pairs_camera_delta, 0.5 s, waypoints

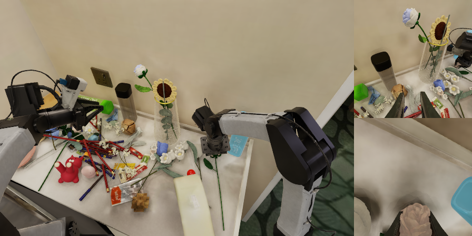R 153 135 809, 15 47 87, 99 -14 -10, 32. L -253 -36 638, 68 -27 69, 71 50 -50, 24. Camera 704, 0 -68 -73

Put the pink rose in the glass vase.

R: position x=-1 y=-4 z=-2 rotation rx=+0.3 ry=-0.1 rz=+0.1 grip=-7 | L: position x=+0 y=+0 z=+0 rotation rx=+0.0 ry=+0.0 rz=+0.0 grip=+1
